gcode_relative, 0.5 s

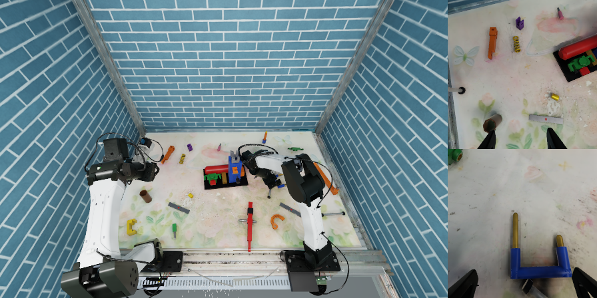R 378 -224 44, 24 -66 -71, -95 -31 -4, 94. L 279 322 262, 59 -15 -79, -24 -97 0, 48. Camera -123 35 861, 64 0 -77, 0 -100 -1

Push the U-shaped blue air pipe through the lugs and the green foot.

T1 G91 G1 X-6.8 Y4.8 Z-0.2 A-0.5 B-0.2 C0.6 S93.5
T2 G91 G1 X0.0 Y0.0 Z0.0 A0.0 B0.0 C0.0 S48.8
